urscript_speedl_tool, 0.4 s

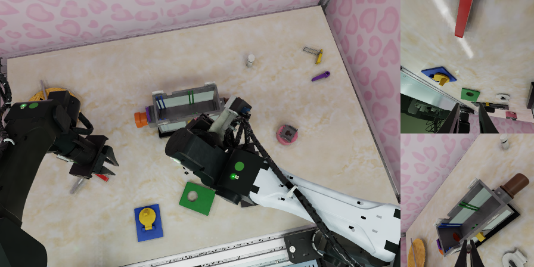R 10 586 207, -11 59 80, 74 59 -33, 4. L -225 664 96, 41 88 -25, 24 16 96, 23. Camera 767, 0 96 28, 100 0 0

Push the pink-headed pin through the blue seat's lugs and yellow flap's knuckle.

speedl(in_tool([-0.109, -0.019, 0.000, 0.24, -0.13, 0.21]), a=5) # right
rq_move(255) # right
speedl(in_tool([0.017, 0.021, -0.023, -0.12, -0.01, -0.32]), a=5) # left
rq_move(193) # left
